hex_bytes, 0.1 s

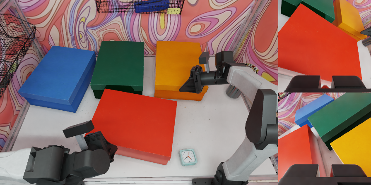R 191 614 480, -86 43 26, 44 38 81, 0. L -80 605 213, 37 56 74, 85 -52 -3, 0. Camera 768, 0 80 60, 100 -1 0

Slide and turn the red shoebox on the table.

7F57FB8218427FB7F7FDC7C982180A7F38067E1FB2
